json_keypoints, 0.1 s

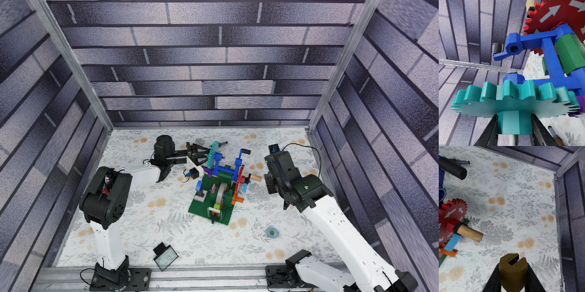R 269 -250 263, 67 -15 -73, 9 -96 27, 26. L 414 1 198, 19 -98 -11, -20 7 -98, 36. Camera -115 -36 903, 63 -1 -78, -2 -100 0
{"right": {"points": [189.0, -232.7, 350.7, 266.8, -228.1, 256.7, 270.7, -272.1, 268.9]}, "left": {"points": [390.8, 117.9, 210.9, 408.2, 2.7, 170.9, 419.3, -1.0, 225.6]}}

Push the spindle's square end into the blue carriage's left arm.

{"right": {"points": [194.6, -222.4, 349.3, 272.6, -225.9, 257.6, 276.0, -244.7, 263.5]}, "left": {"points": [391.0, 118.6, 210.1, 407.9, 4.0, 163.8, 422.2, -0.4, 230.5]}}
